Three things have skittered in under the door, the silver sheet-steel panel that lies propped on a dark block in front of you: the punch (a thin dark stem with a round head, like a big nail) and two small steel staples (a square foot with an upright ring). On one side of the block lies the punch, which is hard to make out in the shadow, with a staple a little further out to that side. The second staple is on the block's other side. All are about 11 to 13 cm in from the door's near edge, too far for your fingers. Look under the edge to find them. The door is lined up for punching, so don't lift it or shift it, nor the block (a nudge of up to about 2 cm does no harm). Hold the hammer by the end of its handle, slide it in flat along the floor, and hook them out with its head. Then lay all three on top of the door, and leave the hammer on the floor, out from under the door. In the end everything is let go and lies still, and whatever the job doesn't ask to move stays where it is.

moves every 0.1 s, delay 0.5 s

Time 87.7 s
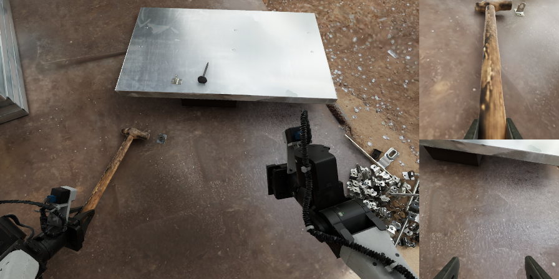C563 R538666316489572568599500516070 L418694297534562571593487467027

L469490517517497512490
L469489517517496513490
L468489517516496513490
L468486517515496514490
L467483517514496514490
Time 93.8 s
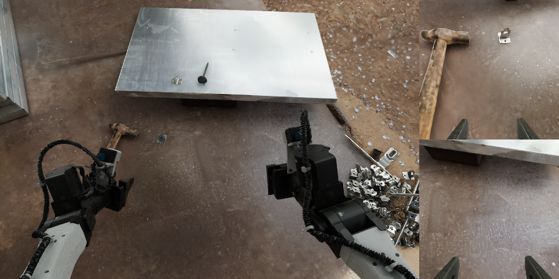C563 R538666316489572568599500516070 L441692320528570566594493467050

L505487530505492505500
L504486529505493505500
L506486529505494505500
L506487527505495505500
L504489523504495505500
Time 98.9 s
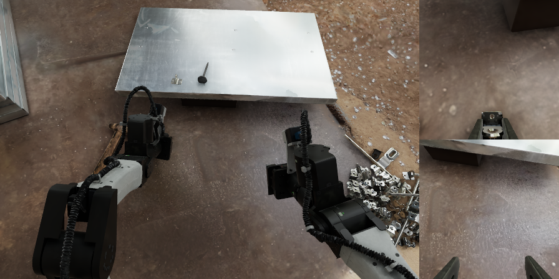C563 R538666316489572568599500516070 L460701353514573567598500479020

L499432498
L499429496
L499434492
L498440489
L498460487496500500500
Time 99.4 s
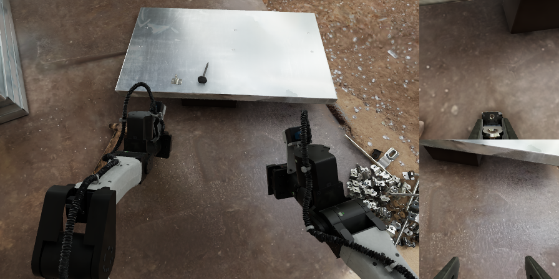C563 R538666316489572568599500516070 L460696354514574566598500479020

L498477486496500500500
L498490485496500500500
L498493487497500500500
L499490490
L499488493
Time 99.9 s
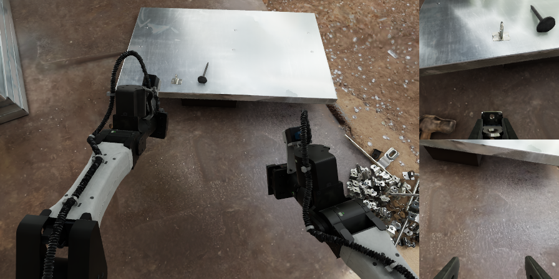C563 R538666316489572568599500516070 L461672357514571569598501479020

L499489496
L500495499
hold
hold
hold
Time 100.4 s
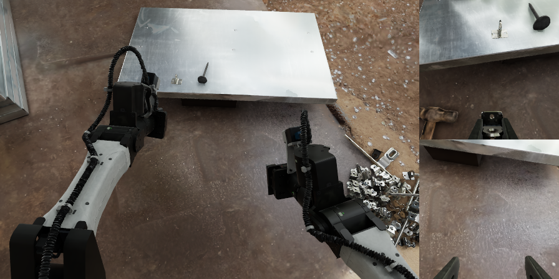C563 R538666316489572568599500516070 L460671354514573566598500479020

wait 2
L499500516500499500500
L497498531500497500500
L498499534500497500500
L497506536497496501500
L495512534495495501500
L494513531495495501500
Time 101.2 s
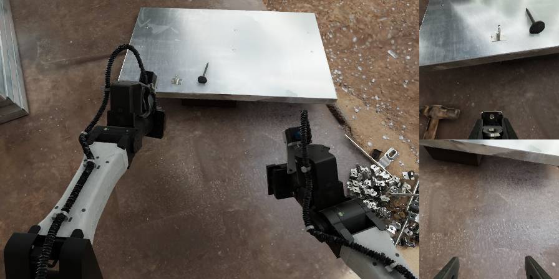C563 R538666316489572568599500516070 L460669354514573567598500479020

L493513532495495501500
L491513534494494501500
L491513531495494502500
L490518531494494502500
L489522532493494502500
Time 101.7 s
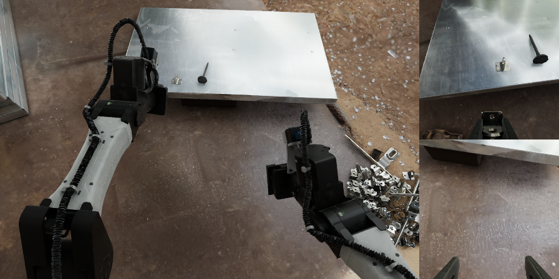C563 R538666316489572568599500516070 L461663370513570570598500482020

L490522527494495501500
L490533518493495501500
L491543510492496501500
L493545510494497502500
L493546508495498502500
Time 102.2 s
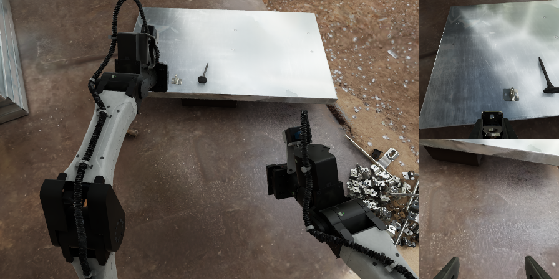C563 R538666316489572568599500516070 L461661384509570571599500487020

L494544507496498501500
L494544508498498501500
L494539509
L494534508
L494526508499498501515
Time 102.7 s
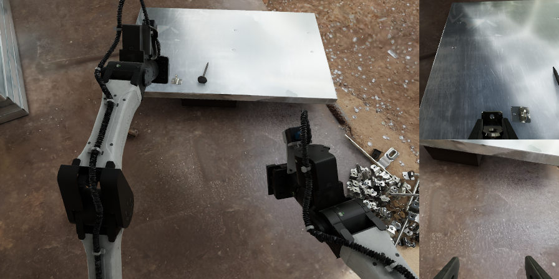C563 R538666316489572568599500516070 L459668389507573568599500490020

L494522507500498501515
L494522507499498501509
L494522507
L495522504
L496514502
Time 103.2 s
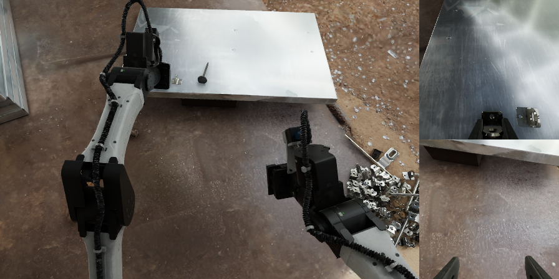C563 R538666316489572568599500516070 L459673389507574567600500490025

L497492490
L498474478
L498460465501501500506
L498446456501501500506
L499438451503501500518
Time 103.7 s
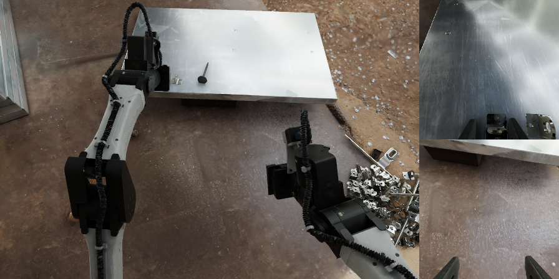C563 R538666316489572568599500516070 L458680391505575566600500492034

L501435446504501500515
L501439442503501500523
L503444441502501500516
L503461457500500500508
L503477471
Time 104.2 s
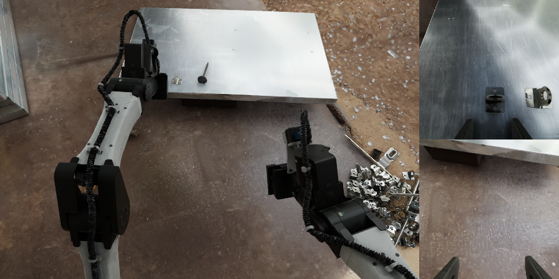C563 R538666316489572568599500516070 L457674380505576565600500492047

L505490483
L506497484496502500500
L506496485497502500500
L505494487
L503490491
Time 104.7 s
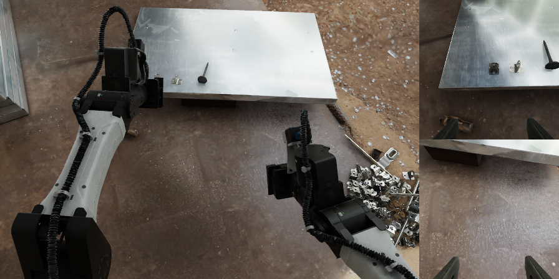C563 R538666316489572568599500516070 L455656365504572570600501494070

L502489495
L501493498
hold
L501502501
L501502501
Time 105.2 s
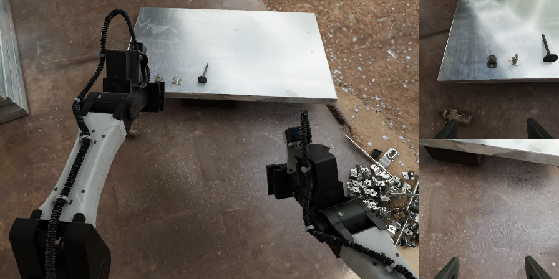C563 R538666316489572568599500516070 L456657361504574567600501493070

L501502501
L501502501
L500502501
L500502501
L500502501
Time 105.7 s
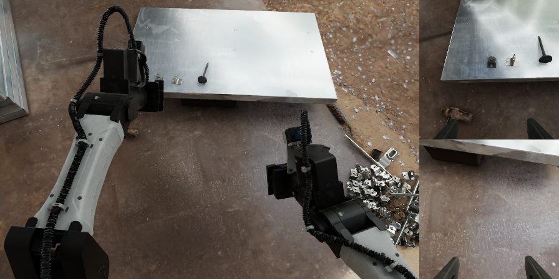C563 R538666316489572568599500516070 L456655361504574567600501493070

L500502501
hold
hold
hold
hold
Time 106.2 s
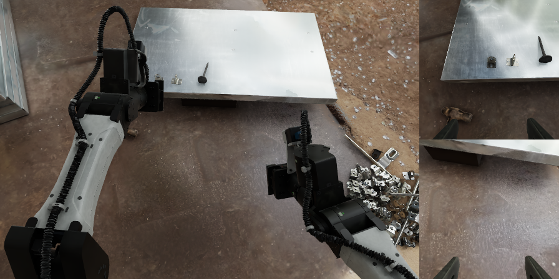C563 R538666316489572568599500516070 L456655361504574567600501493070

hold
hold
hold
hold
hold
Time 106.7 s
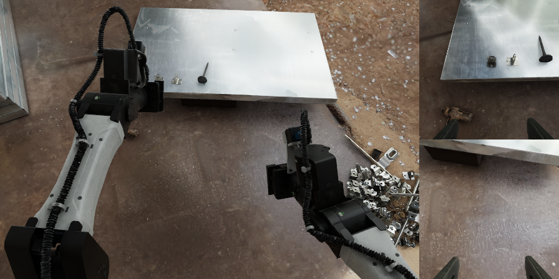C563 R538666316489572568599500516070 L456655361504574567600501493070

done
